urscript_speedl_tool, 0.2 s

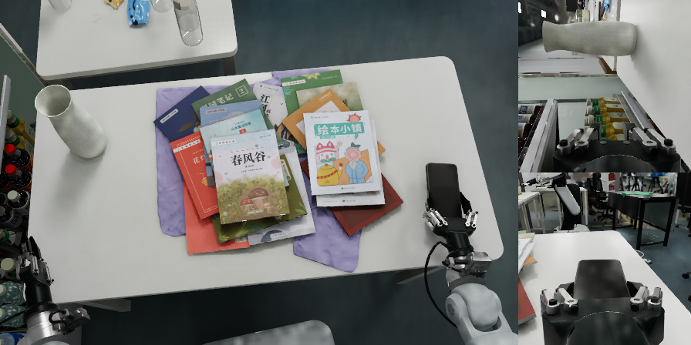R 458 1082 338, 4 32 95, 100 1 -4, 78. L -522 1024 214, -39 18 90, 8 98 -16, 30. Camera 1133, 0 94 34, 100 0 0

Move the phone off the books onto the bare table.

speedl(in_tool([-0.095, 0.145, -0.030, 0.00, 0.00, -0.02]), a=5) # right
rq_move(84) # right
speedl(in_tool([0.000, 0.000, 0.000, 0.00, 0.00, 0.00]), a=5) # left
rq_move(170) # left
